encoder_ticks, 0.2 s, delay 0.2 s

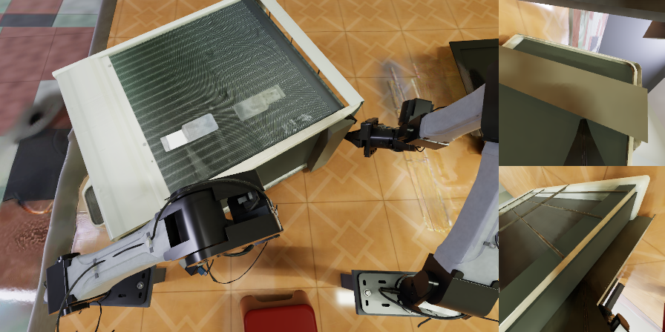R joints -13 145 66 6 -54 58, 417 -267 214, 36 75 -55, -73 -14 -67, 0. L joints -68 156 76 -80 -33 87, 144 194 257, 22 93 -29, -18 33 93, 0. Camera 54 0 887, 36 2 -93, 3 -100 -1
1898,3695,2802,2119,1428,2707,0,1270,3818,2911,1137,1673,3036,0

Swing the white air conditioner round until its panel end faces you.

1908,3687,2776,2155,1349,2734,0,1266,3809,2887,1146,1687,3047,0
